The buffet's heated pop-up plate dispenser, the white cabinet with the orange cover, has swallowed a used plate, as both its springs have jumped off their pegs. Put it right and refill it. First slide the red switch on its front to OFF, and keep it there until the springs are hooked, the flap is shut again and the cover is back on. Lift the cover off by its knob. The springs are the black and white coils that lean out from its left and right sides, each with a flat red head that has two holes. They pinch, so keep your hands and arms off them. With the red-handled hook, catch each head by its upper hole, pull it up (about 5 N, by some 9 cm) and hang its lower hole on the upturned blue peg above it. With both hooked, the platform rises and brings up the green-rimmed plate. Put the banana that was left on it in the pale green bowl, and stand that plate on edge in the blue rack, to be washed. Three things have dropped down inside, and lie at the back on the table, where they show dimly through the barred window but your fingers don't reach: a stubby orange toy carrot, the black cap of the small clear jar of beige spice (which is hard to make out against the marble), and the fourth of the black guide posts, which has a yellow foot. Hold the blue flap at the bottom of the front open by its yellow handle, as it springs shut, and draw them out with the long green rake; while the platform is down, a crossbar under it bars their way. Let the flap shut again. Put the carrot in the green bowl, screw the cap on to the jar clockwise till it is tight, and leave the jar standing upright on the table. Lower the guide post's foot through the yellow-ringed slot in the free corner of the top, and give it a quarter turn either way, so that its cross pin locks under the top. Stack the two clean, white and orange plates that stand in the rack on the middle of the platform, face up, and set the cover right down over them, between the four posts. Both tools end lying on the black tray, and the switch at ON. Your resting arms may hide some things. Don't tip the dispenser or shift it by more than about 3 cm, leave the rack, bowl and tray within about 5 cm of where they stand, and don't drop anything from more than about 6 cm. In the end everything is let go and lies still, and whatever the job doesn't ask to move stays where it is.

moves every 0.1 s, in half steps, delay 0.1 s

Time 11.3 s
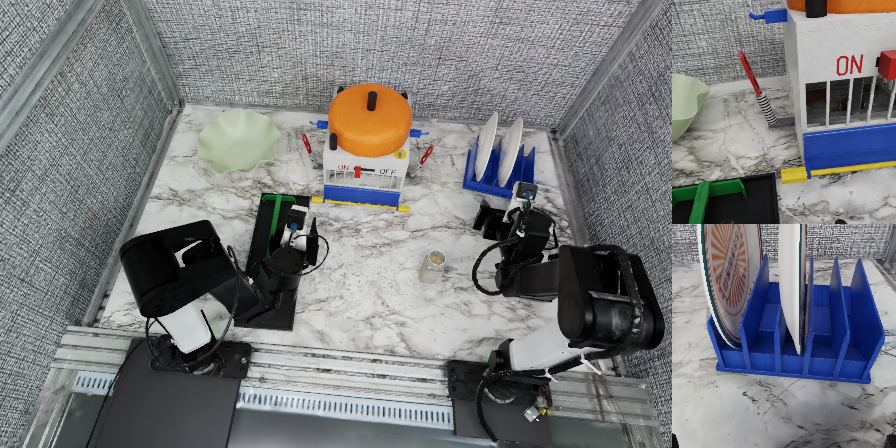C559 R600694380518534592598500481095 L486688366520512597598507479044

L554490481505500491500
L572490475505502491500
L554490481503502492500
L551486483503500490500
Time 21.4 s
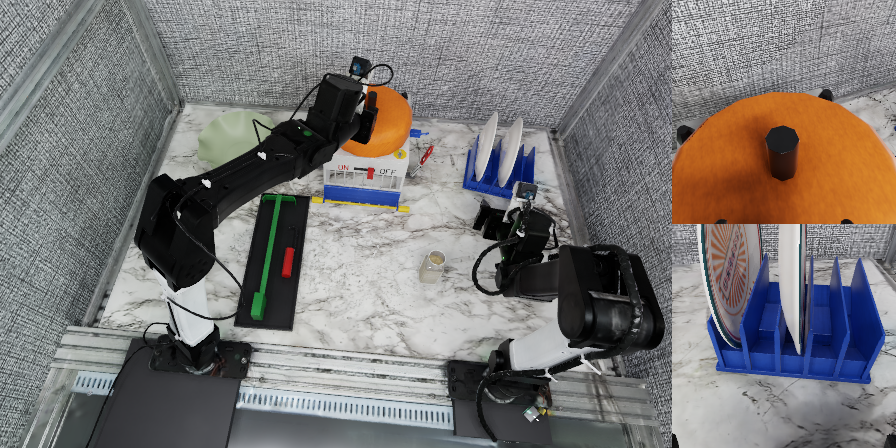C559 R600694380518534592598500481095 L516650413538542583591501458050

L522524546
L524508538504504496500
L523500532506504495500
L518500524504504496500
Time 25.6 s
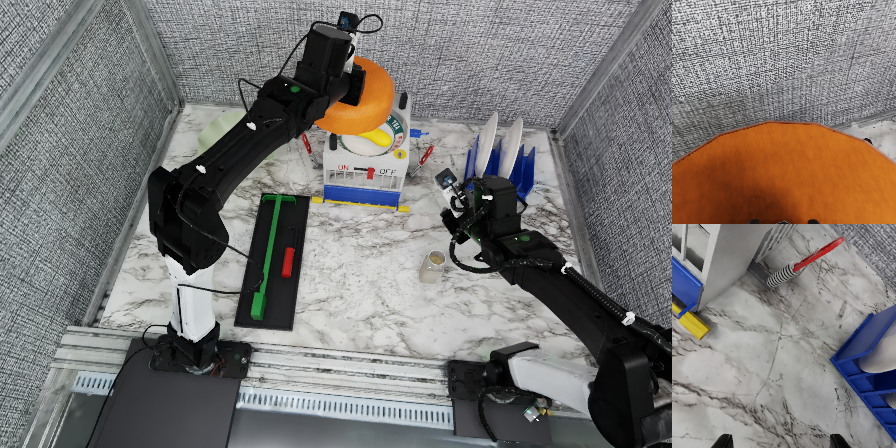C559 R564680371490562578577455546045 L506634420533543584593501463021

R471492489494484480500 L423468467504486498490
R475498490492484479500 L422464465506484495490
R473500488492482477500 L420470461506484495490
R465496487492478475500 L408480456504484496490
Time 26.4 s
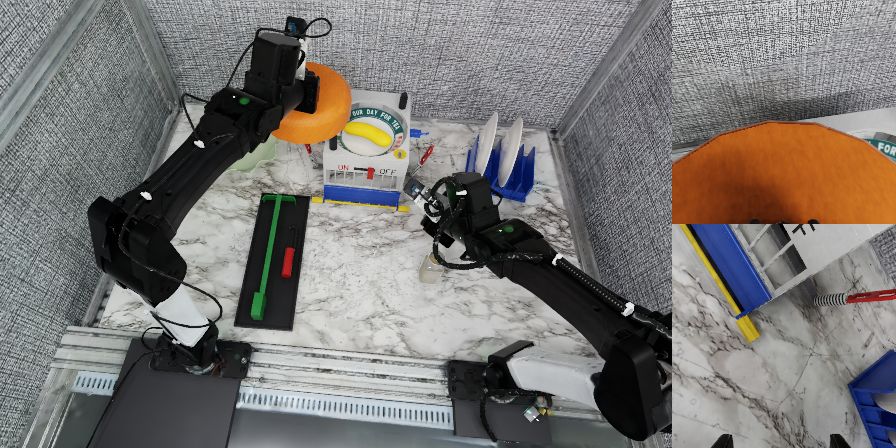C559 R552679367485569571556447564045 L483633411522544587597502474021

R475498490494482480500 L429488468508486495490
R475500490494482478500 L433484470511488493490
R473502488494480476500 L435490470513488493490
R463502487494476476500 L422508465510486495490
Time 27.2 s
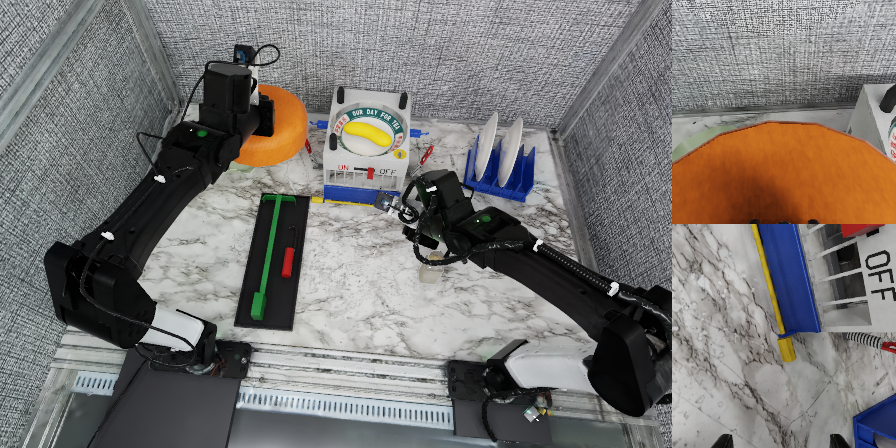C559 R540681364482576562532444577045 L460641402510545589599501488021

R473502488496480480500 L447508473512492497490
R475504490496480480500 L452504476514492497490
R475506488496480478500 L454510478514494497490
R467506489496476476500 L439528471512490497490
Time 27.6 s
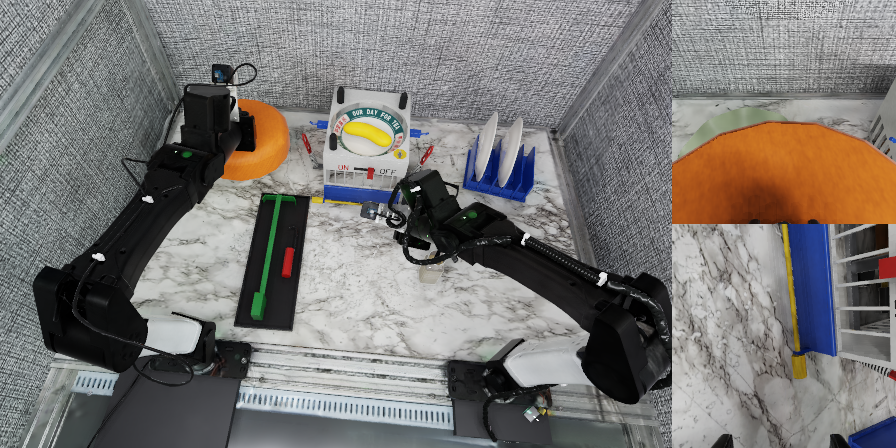C559 R535682363481579559518444581045 L450646398505545589600501494021

R475506490496480480500 L452516478512492499490
R477506490496480480500 L458516480514494499490
R475508488496478478500 L458518480514494499490
R467508487496474476500 L445532475514492499490
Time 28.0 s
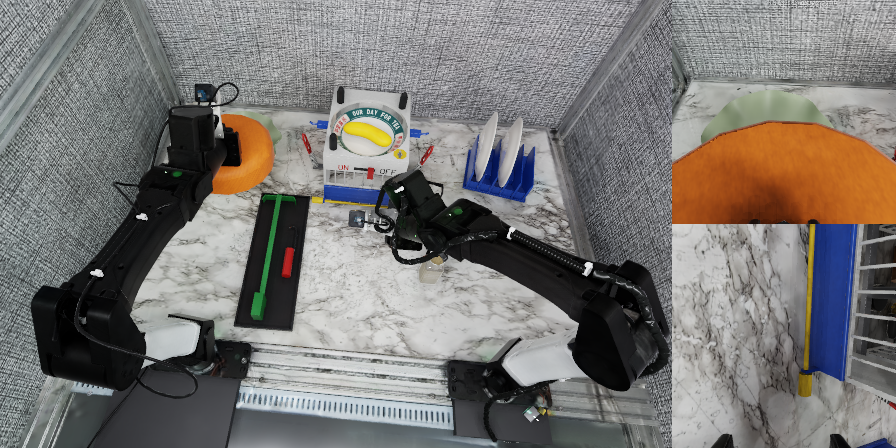C559 R529683361481581555505445583045 L441654395499545589600501500021

R477506488496480480500 L458520480512494499490
R479508488496480478500 L462520483514494499490
R477508488496478478500 L463522485516494499490
R469510487496474476500 L450536478514492501490
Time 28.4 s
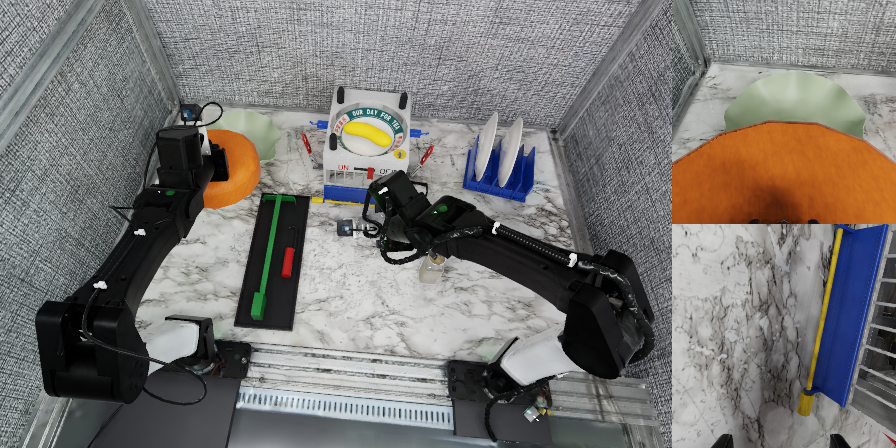C559 R524684360481583552491446584045 L432662392494545589600501506021

R477510488496478478500 L460524484512494501490
R479510486496478478500 L465520485514496501490
R477510486496476478500 L465522487516496501490
R470512485496472476500 L456538482516492501490
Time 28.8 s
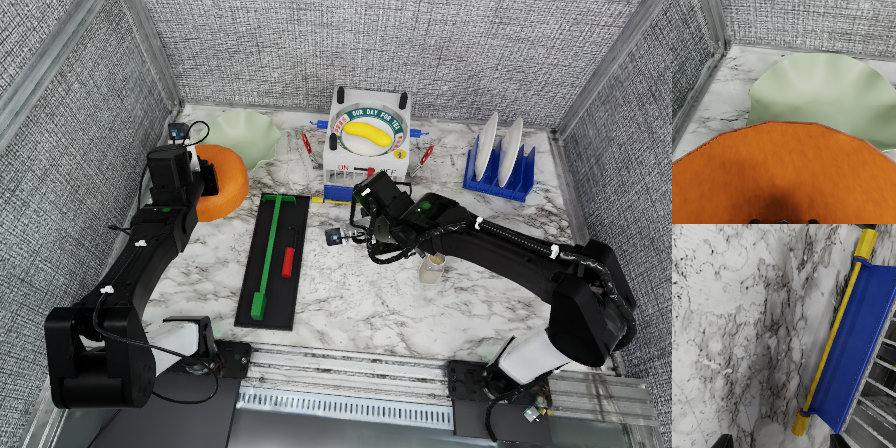C559 R518686359481586548477449583045 L424671388489546588599501512021

R479512488496478478500 L467528487514494501490
R481512486494478478500 L471526491516496503490
R479512486494476478500 L469530493516496503490
R470512485496472476500 L463550489514494503490
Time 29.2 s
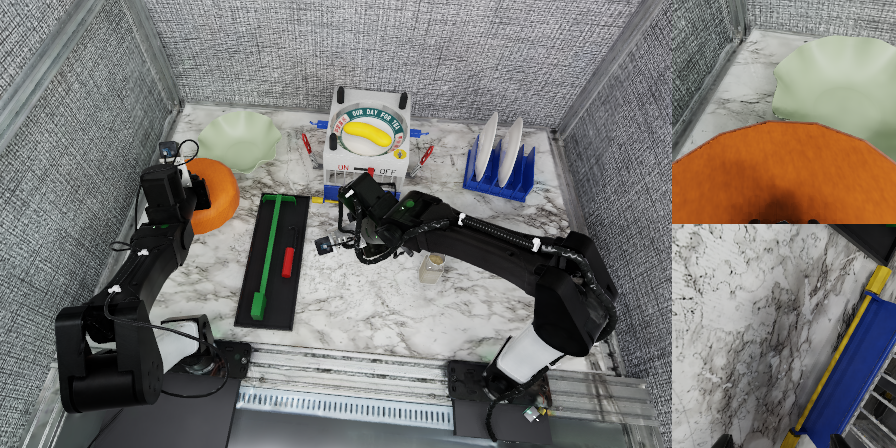C559 R513687358482588545464452580045 L418680386484544588598500517021

R478512484496476478500 L473538492512496503490
R480514482494476478500 L488536499514500503490
R480514484494474476500 L497536506518502504490
R474514482494472476500 L498554504516502505490
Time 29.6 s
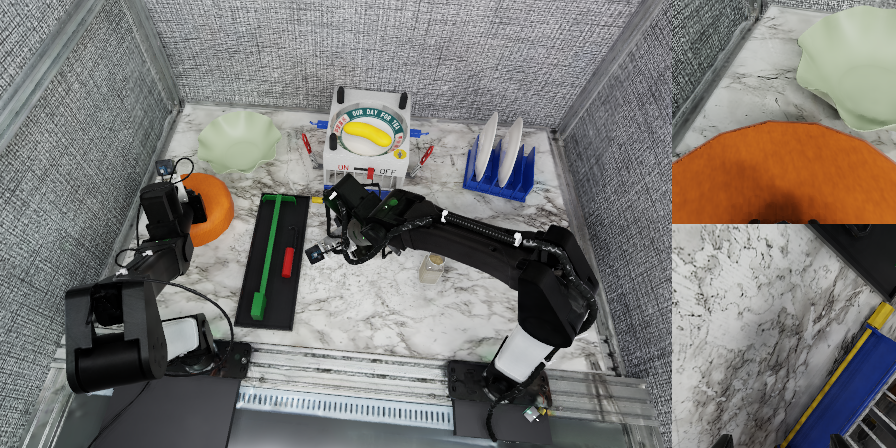C559 R507688356483589542451456575045 L414691384482546587598500520021

R480514482496476478500 L498540502514502503490
R476518478494470474500 L499506506520502504490
R466520477493462470500 L501492508520502504490
R452522476493456467500 L502500504516502505490
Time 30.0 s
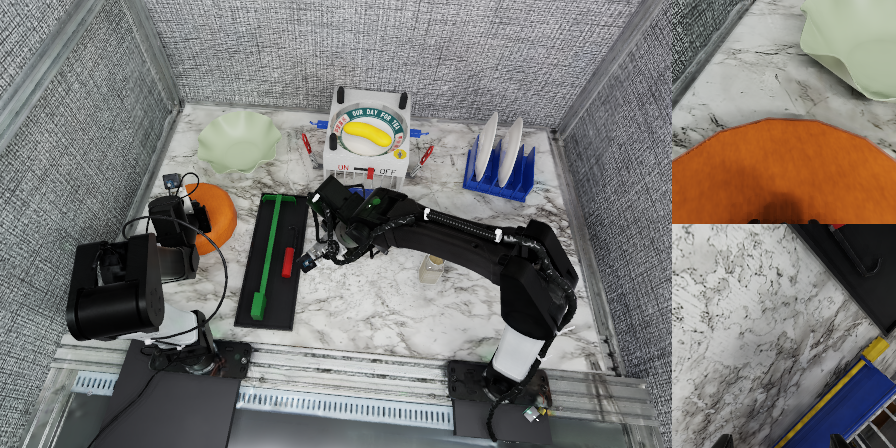C559 R501690355484591539438461568045 L413701384482545587598500520021

R451524470493452463500 L502506500512502503490
R457524468492450461500 L504502496510502503490
R461524467492450461500 L505500491506502501490
R465522469492450461500 L505500489
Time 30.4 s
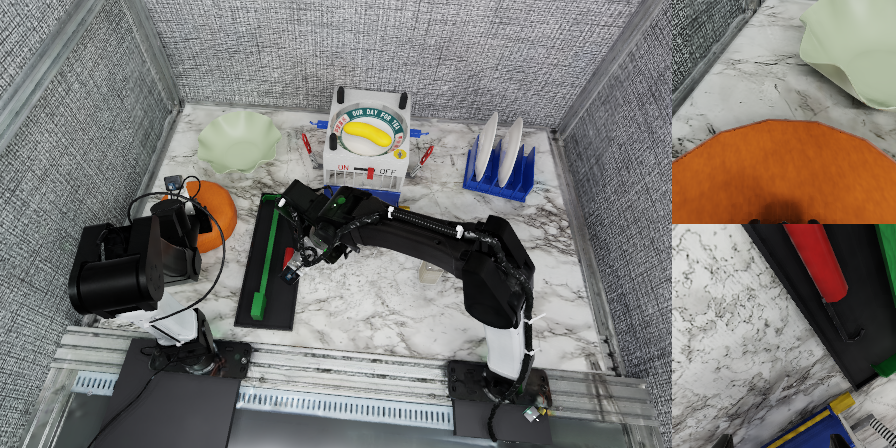C559 R488692352487593534419470551045 L413701386482541589598500520021

R465522469492450459500 L505502488
R487520473493462467500 L505502488
R494518474493466467500 L505502488
R500516474493468467500 L505502489
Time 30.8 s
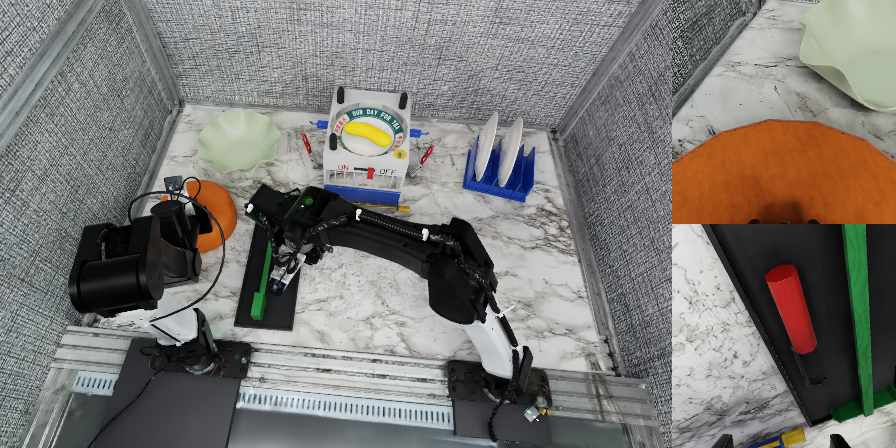C559 R480694349490595530408480533045 L413701385482540590598500520021

R492514479493468468500 L503504492
R502518478493474472500 L501506494
R512520477493478470500 L502506496
R514518481493480472500 L502506496
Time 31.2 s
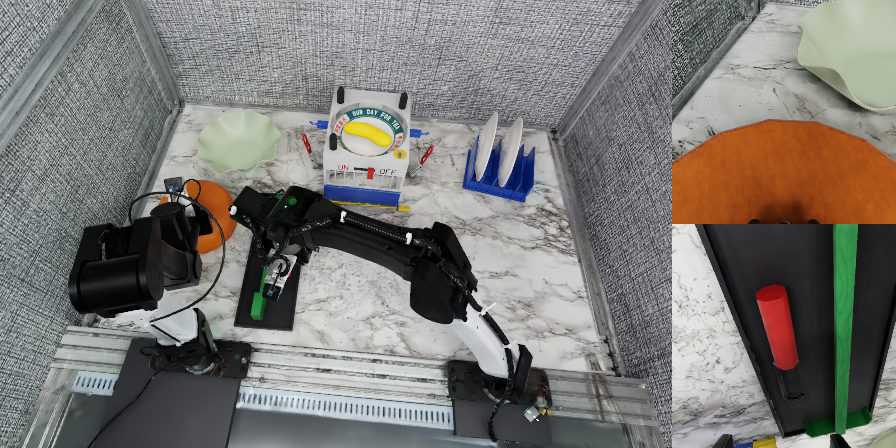C559 R475694348492595529403485522045 L413700385482539590598500519021

R509514483496482474500 L502506496
R510516481496482474500 L500506496
R510516479496482474500 L500506498
R512518481496482474500 L500506498
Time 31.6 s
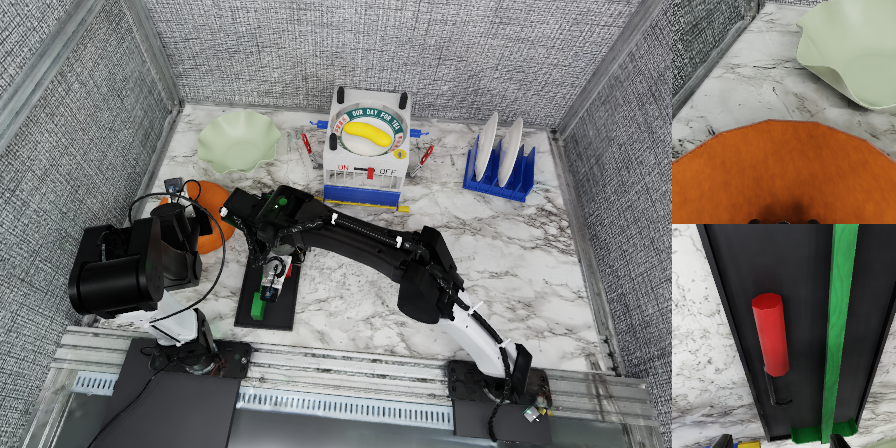C559 R472694348493596528402489514045 L413701384482539590598500519021

R514518483496484476500 L500506498
R521518486496488478500 L500504498
R525516488496492480500 L500504498
R525514488496494482500 L500504498
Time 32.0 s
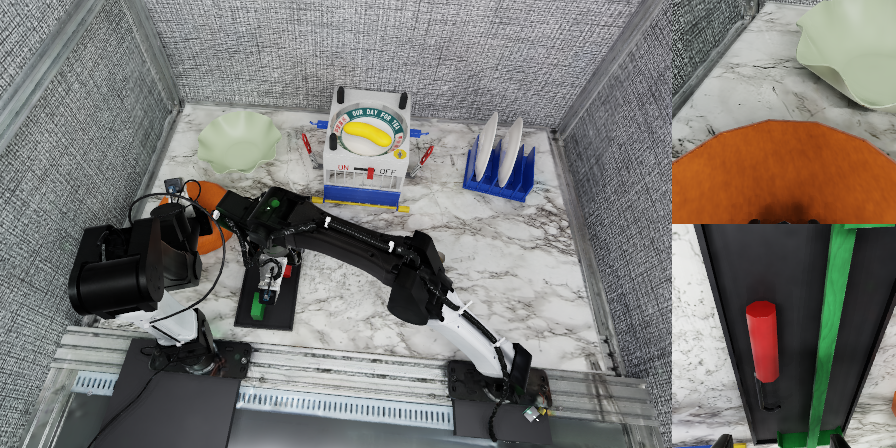C559 R470694347495596527401492509045 L413701384482539590598500519021

R523514490496496482500
R523516490497496484500
R523516490497498484500
R523516490497498484500
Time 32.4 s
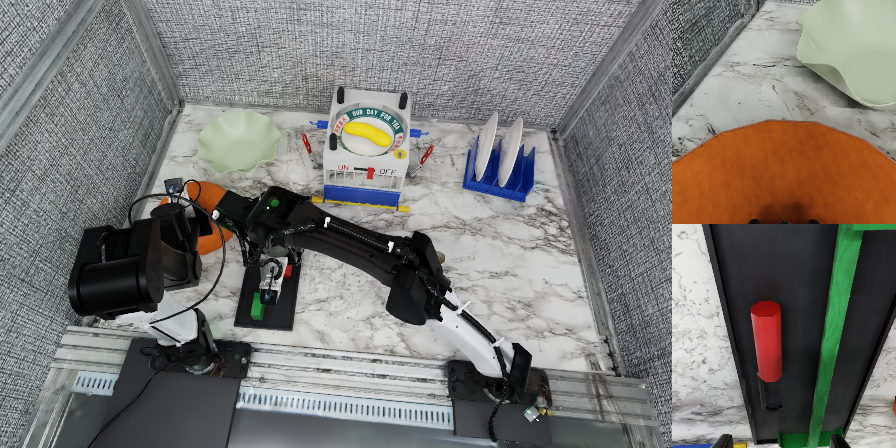C559 R471694346497596527401494508045 L413701384482539590598500519021

R517514492497498488500
R510510495499498492500
hold
R500494500
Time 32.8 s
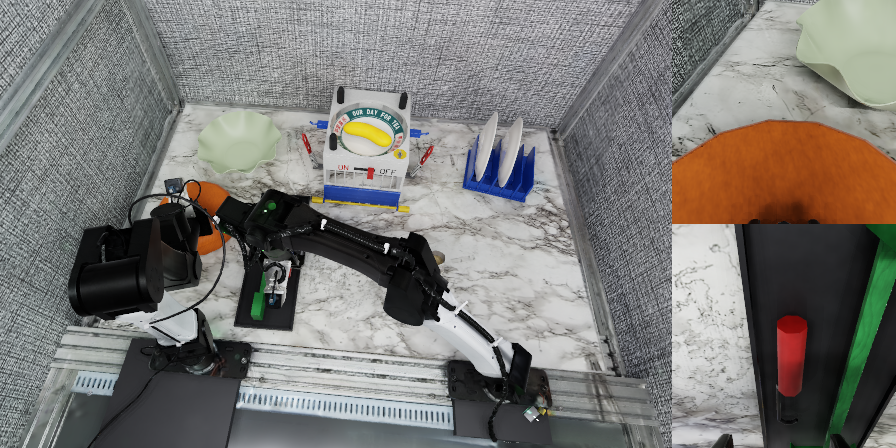C559 R474696345502597525400501507045 L413701384482540590598500519021

R498494502
R498494502
R496494502
R498496502
R498496500
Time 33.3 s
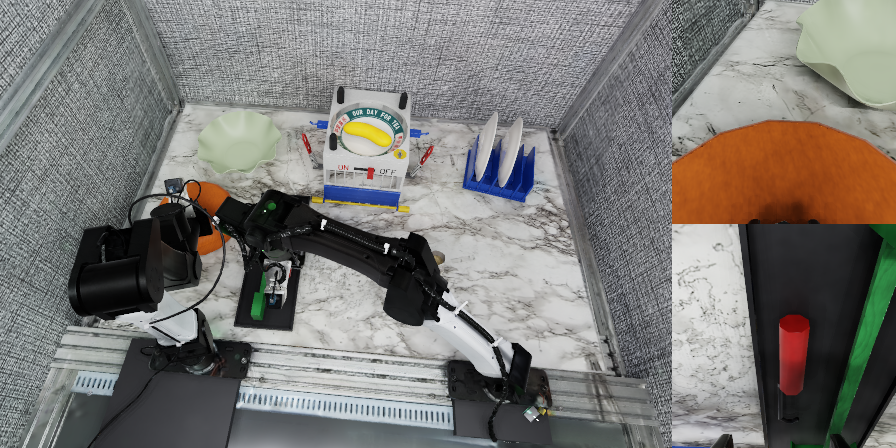C559 R473696345502597526400500507045 L413701384482540590598500519021

hold
hold
R498516504502504502500 L500502502500498500530
R497532506506506501500 L500502500500498500530
R495542511510508501500 L500498502502500500524
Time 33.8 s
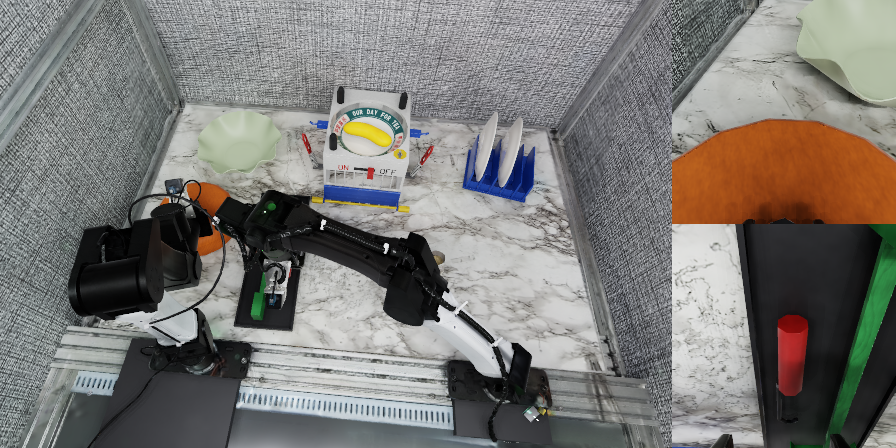C559 R474699345504597526400502507045 L414702384483542589598500519049

R489534513512510505500 L501488506
R483522516515510509500 L503462494
R485520513513510509500 L505434484
R489520513513510507500 L508410473506500501500
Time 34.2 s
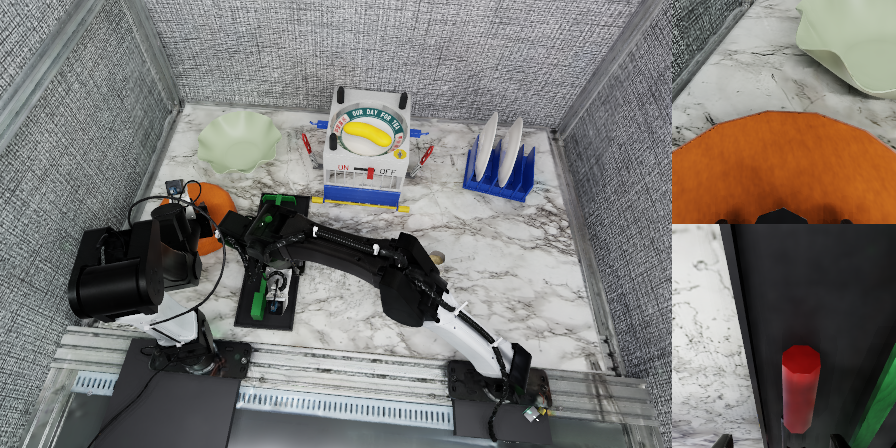C559 R474707346506595530401503510045 L414699383483541589598500519049

R491508511509508507500 L506432481
R491514511511508507500 L515450491500514496500
R491526511511508505500 L524454502497528494500
R493532513510508503500 L535446513505540493500
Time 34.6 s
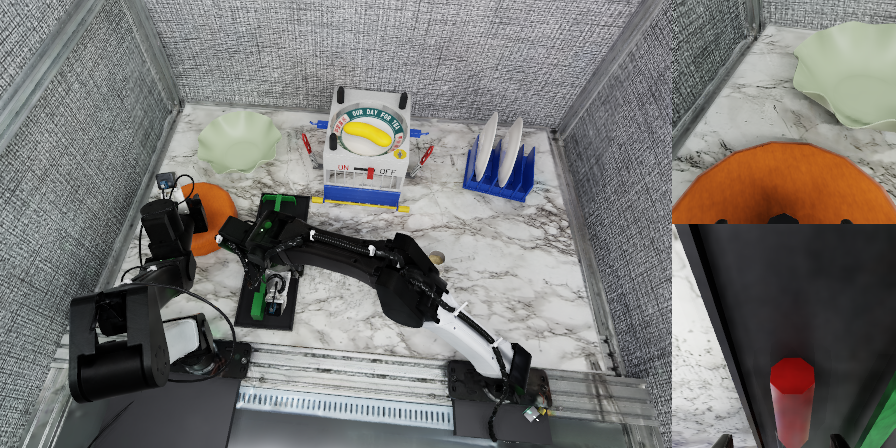C559 R474710348506594533401502512045 L415690379485540590599499517049

R491530513509508505500 L545430526518550494500
R495534514506508503500 L553440533520556494500
R501542514504506502500 L557446535522558494500
R501542514 L562440541526560496500
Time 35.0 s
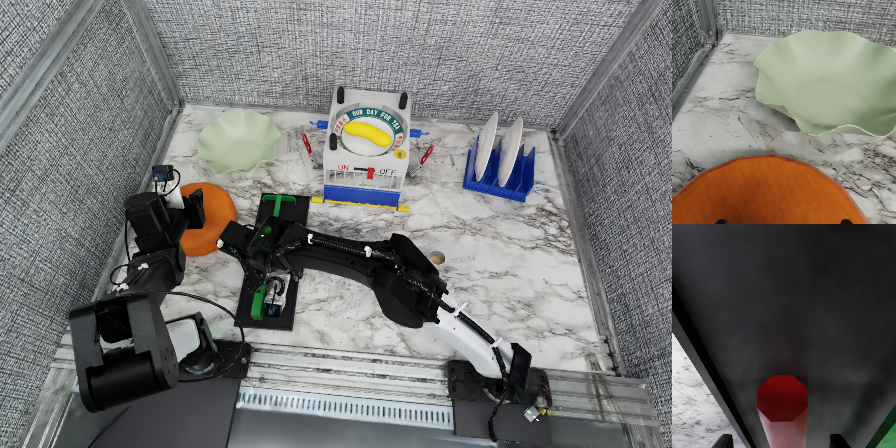C559 R472713349505593537401500513045 L419685382507538592600493496049

R501544516 L560428543532560497500
R501534512 L560424545536560499500
R503526510 L558424545538560499500
R505520508 L560428543538560499500
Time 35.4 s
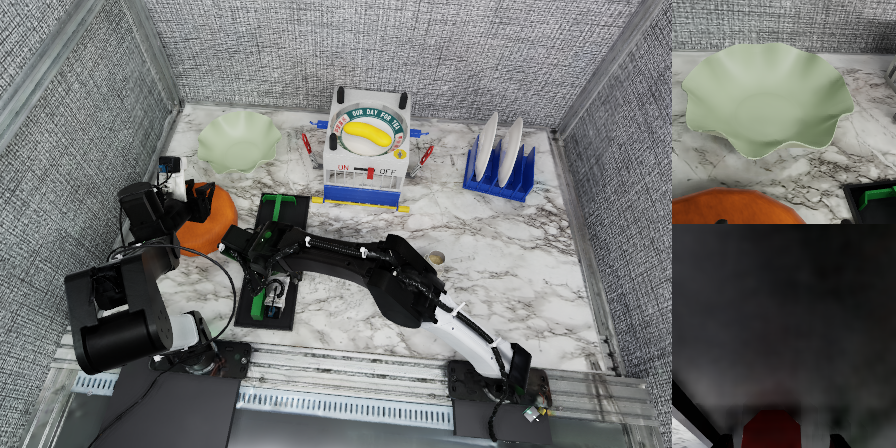C559 R472717349504593537401499514045 L427683388533531589594487470049

R505516508 L558432541540558498500
R507516507 L558434539540558498500
R507516507 L558438537540558498500
R507514505 L561440535538558499500
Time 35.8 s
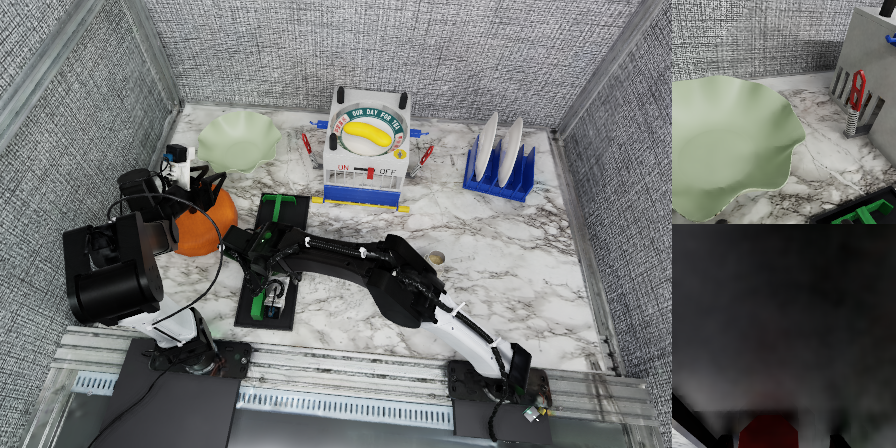C559 R471717350504593538401499514045 L433680395555520581584486447049

R509514505 L563442530538558497500
R508514503 L552448517532544499500
R508514503 L545452514528542497500
R508514501 L541454510526538498500
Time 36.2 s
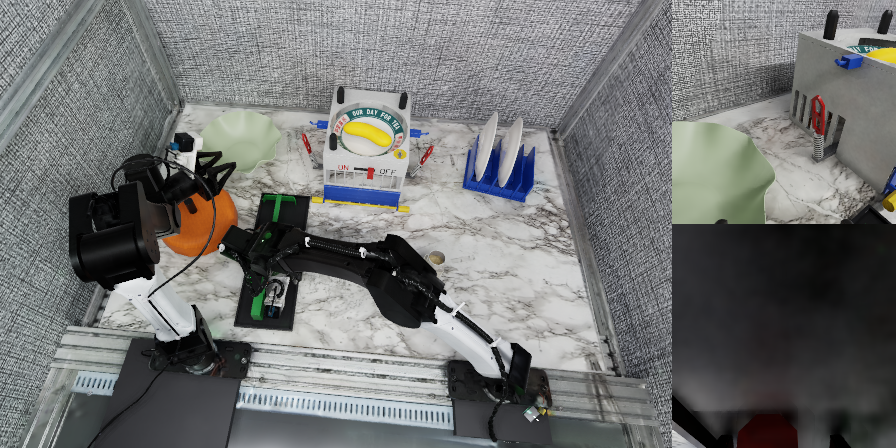C559 R472717350504592538401499514045 L440677399571510569570491429049

R508514501 L540458516524538498500
R508514501 L533468507518530498500
R508514501 L530470503516526499500
R508514501 L526470504516524499500
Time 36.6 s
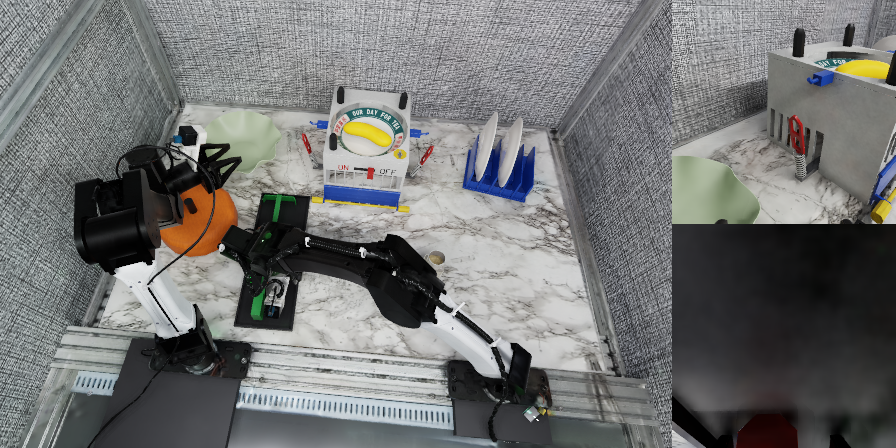C559 R472717350504592538401498514045 L443675402580504560560494420049

R508514501 L527472508514524499500
R508514501 L527474508514524499500
R508514501 L525474506514524497500
R508514501 L525476506512522497500
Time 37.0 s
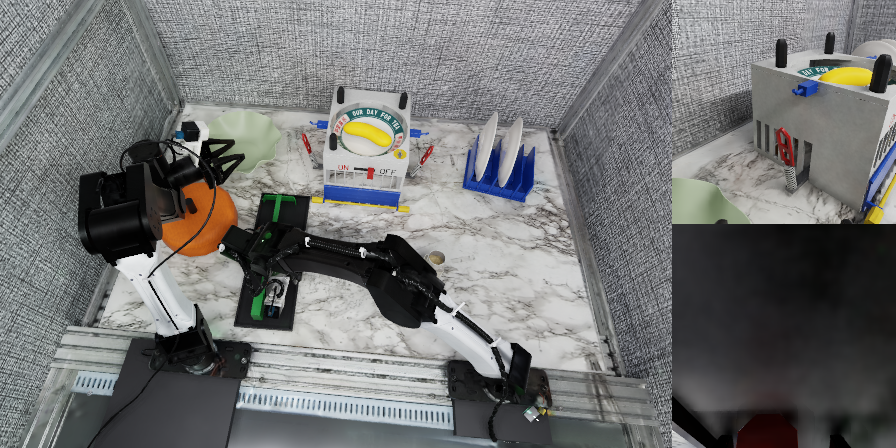C559 R472717350504592538401498514045 L446673404585501553553497415049

R508514501 L520478502510516499500
R508514501 L516478499510512501500
R508514501 L512478497510508501500
R508514501 L510482499508508501500
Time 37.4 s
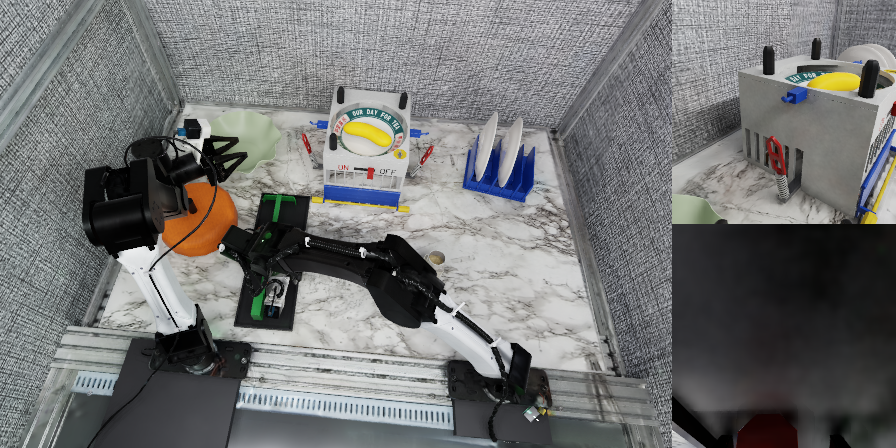C559 R472717350504592538401498514045 L447673404587499549549497413049

R508514501 L510484499508506501500
R508514501 L508486501506506501500
R508514499 L508488501506504501500
R508514501 L504494500
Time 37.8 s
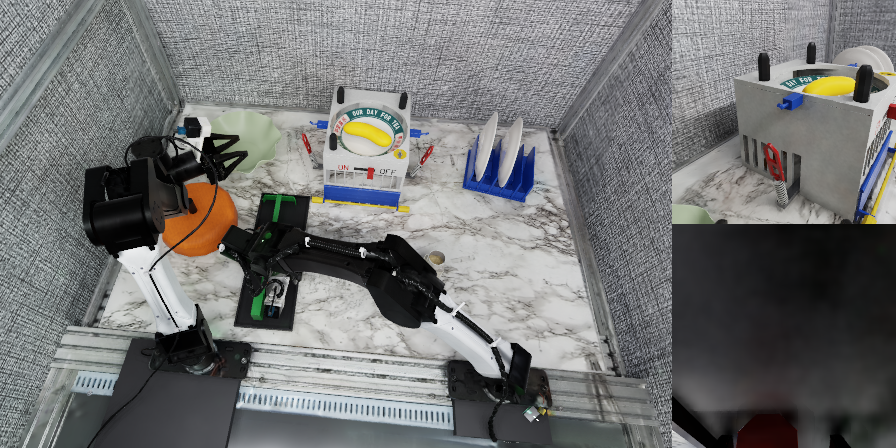C559 R472717350504592538401498514045 L448671404588498547547500412049

R508514501
R508514501
R508514501
R508514499
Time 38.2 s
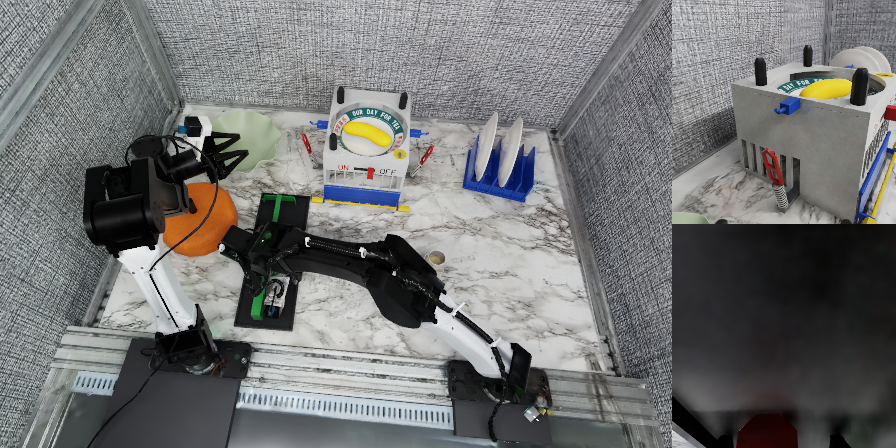C559 R472717350504592538401498514045 L448670404589498546546501411049

R508514501
R508514501496502496460
R508514499496502496460
R502512498496500498477
R501512494496500498481
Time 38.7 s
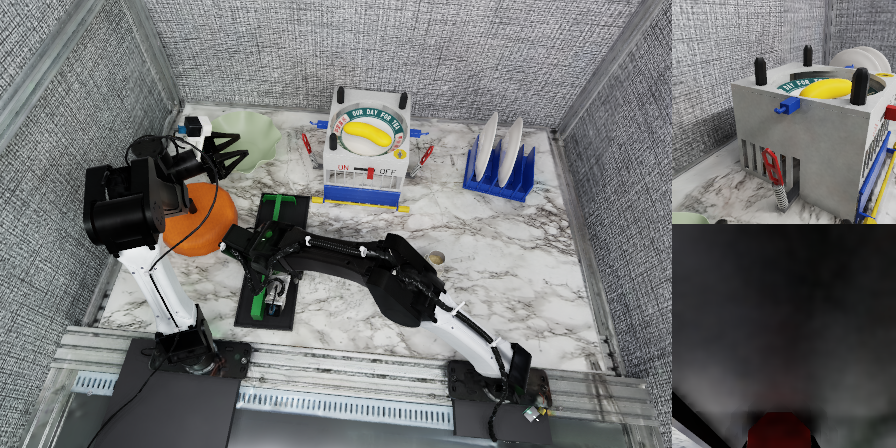C559 R472717351505592539401499515020 L448670404589498546546501411049

R501512494496500498481
R502512496496500498481
R502512496
R502512496
R502512496
R502512496
R501472494
R501434494
R514408497497506508490
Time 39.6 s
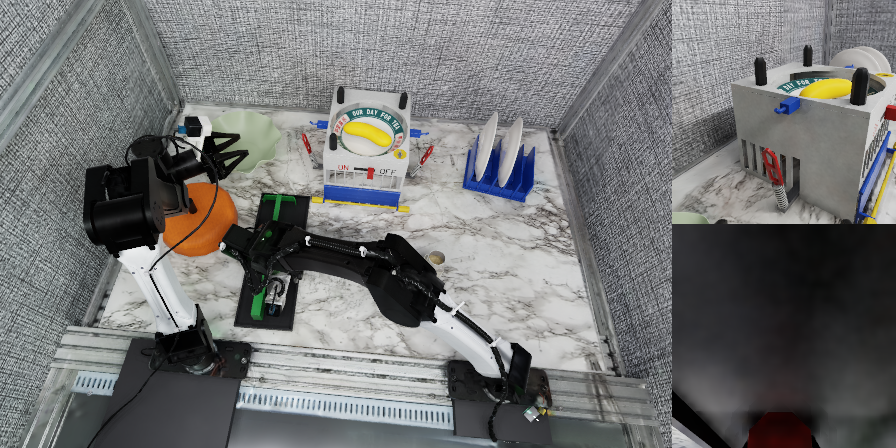C559 R472717351506592538401500516020 L448670404589498546546501411049

R524386496498512518490
R532388497499520534490
R526378500502526548490
R523380506505530558490
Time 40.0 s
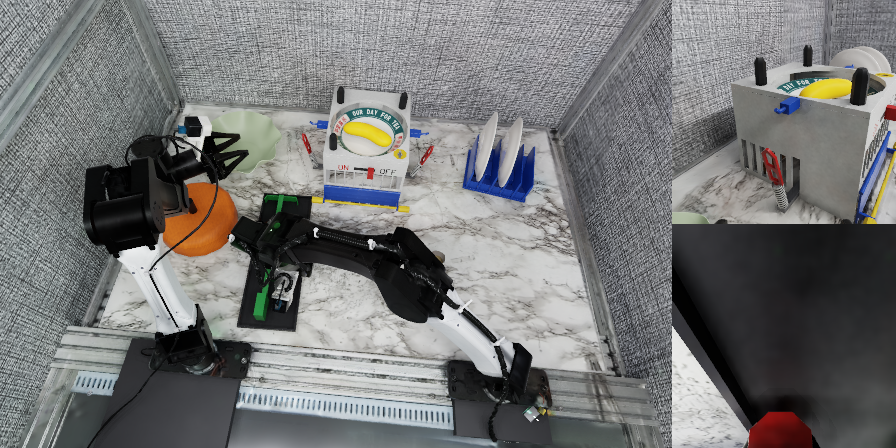C559 R482713351508594532403499526020 L448670404589498546546501411049

R507386513508532566490
R497394514510530567490
R493394515510530569490
R491394517512530569490
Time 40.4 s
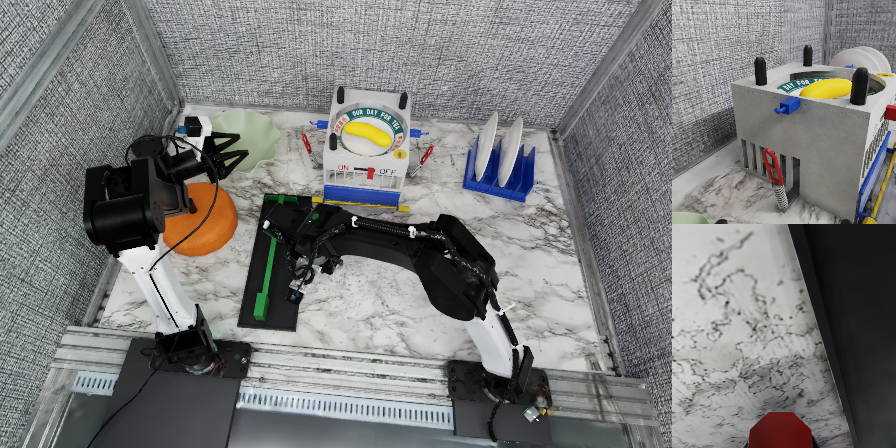C559 R492709352496595532412482543020 L448670404589498546546501411049

R492390519513530571490
R492388521515530571490
R492388521515530571490
R492388521515532571490
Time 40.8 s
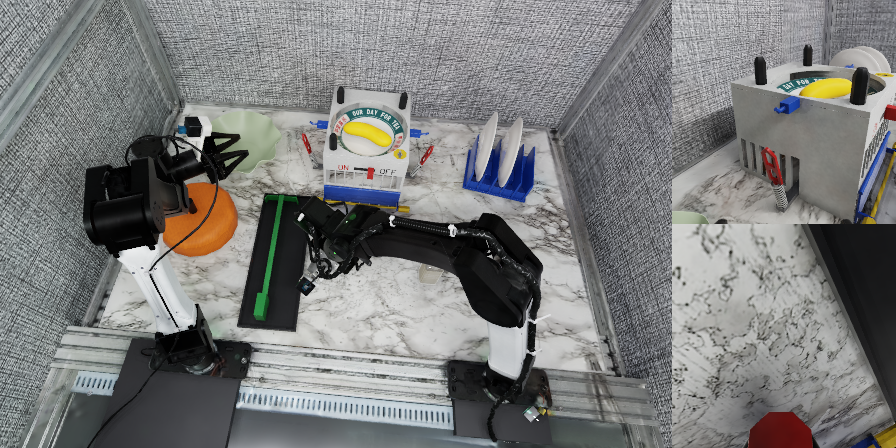C559 R499705353482592535427464558020 L448670404589498546546501411049

R492388521515532571490
R494388523515530571490
R496386522515530571490
R496386524515530571490
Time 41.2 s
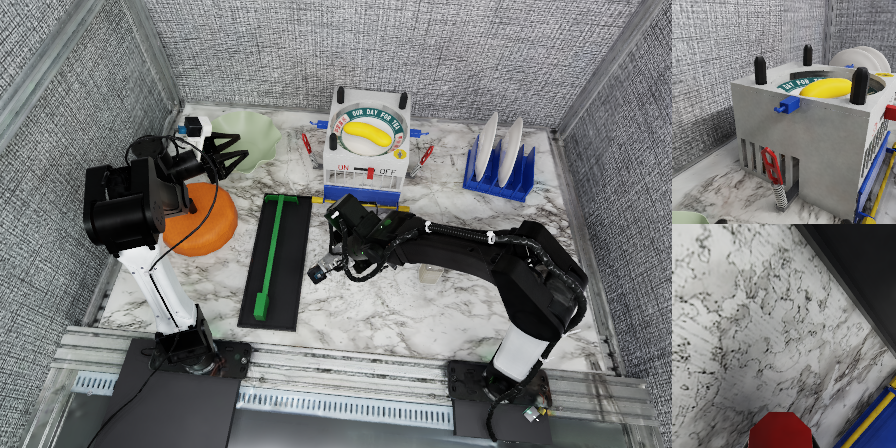C559 R507702355470587540449450570020 L448671404589498546546501411049

R496384524516530569490
R498384524516530569490
R500384524518530569490
R502382524519530571490
